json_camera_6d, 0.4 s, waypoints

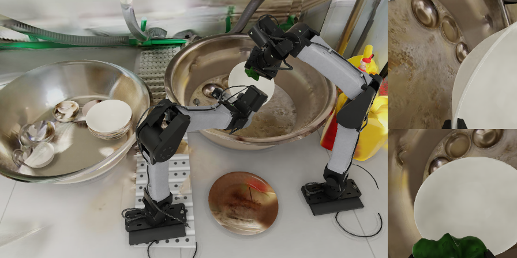R 210 -205 1006, -16 8 98, 90 43 11, 53. L 171 -93 1072, 12 -33 93, 51 -79 -35, 6. Camera 944, 0 -66 -75
{"right": {"position": [0.210, -0.205, 1.006], "rotation": [0.413, -0.900, 0.137, 0.896, 0.428, 0.113], "gripper": 0.053}, "left": {"position": [0.171, -0.093, 1.072], "rotation": [-0.852, -0.519, -0.073, 0.509, -0.787, -0.349], "gripper": 0.006}}

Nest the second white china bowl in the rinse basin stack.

{"right": {"position": [0.211, -0.206, 1.010], "rotation": [0.421, -0.898, 0.129, 0.896, 0.434, 0.092], "gripper": 0.050}, "left": {"position": [0.168, -0.122, 1.049], "rotation": [-0.892, -0.441, -0.098, 0.436, -0.785, -0.440], "gripper": 0.000}}
